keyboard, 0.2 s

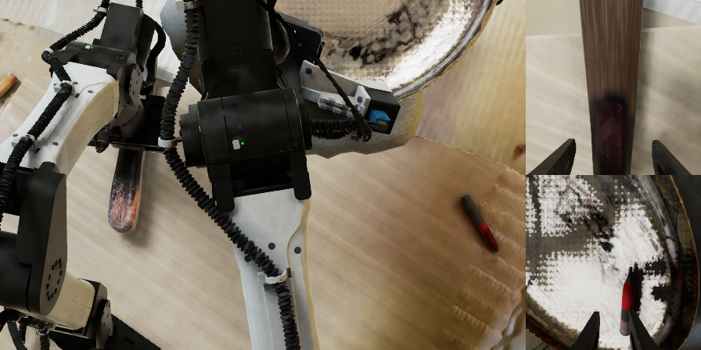R 28 708 306, 26 76 60, -27 65 -71, 27. L -175 1025 318, -1 100 2, 99 1 -10, 66. Camera 1058, 0 97 25, 100 0 0

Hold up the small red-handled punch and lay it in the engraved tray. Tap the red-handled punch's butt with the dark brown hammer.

R> d10 r13 s13 i1 q2 j4 L> r21 w1
